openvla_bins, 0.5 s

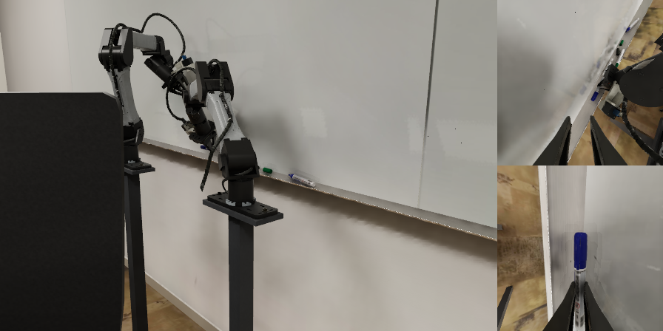R -141 -69 1600, 25 67 70, 61 -67 41, 13. L -231 -275 1640, 74 67 4, -28 37 -88, 28. Camera 330, 0 -98 -22

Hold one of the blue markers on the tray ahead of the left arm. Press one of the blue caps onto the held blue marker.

128 128 128 128 128 128 0 128 128 128 129 128 129 74
